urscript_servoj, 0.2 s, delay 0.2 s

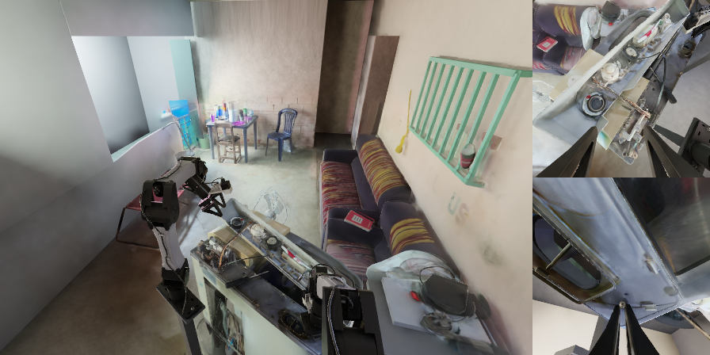R joints 36 95 53 -49 0 -17, 206 -155 17, -3 -1 -100, 80 -60 -2, 8. L joints 34 89 86 -86 40 88, 282 374 220, 35 -52 -78, -81 -58 2, 63. Camera -233 -323 855, 66 57 -49, 66 -75 0
servoj([0.6310, 1.6667, 0.9279, -0.8557, 0.0057, -0.3025]) # right
rq_move(232) # right
servoj([0.5935, 1.5613, 1.5006, -1.4939, 0.6970, 1.5375]) # left
rq_move(81) # left

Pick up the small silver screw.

servoj([0.6285, 1.6640, 0.9202, -0.8507, 0.0058, -0.3049]) # right
rq_move(196) # right
rq_move(85) # left
